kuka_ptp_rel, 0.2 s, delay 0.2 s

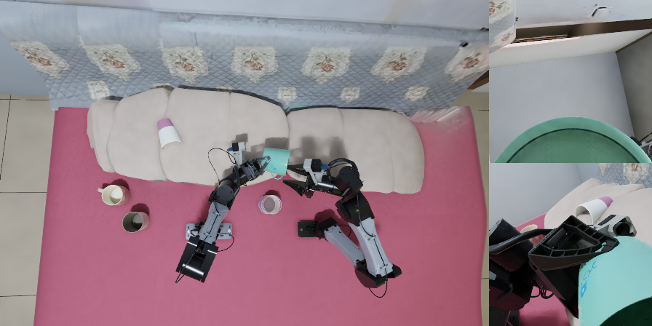R joints 25 58 67 -29 -48 2, 211 -19 361, 27 94 -23, 90 -33 -29, 51. L joints -23 69 22 71 33 -104, 269 36 314, 48 -80 34, -18 29 94, 80. Camera 117 200 1220, 15 -9 -98, -1 -100 9

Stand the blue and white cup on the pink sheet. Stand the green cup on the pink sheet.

R: PTP_REL {A1 1.21, A2 0.65, A3 -0.18, A4 1.09, A5 1.08, A6 0.46}
R: GRIP(50.2)
L: GRIP(60.0)
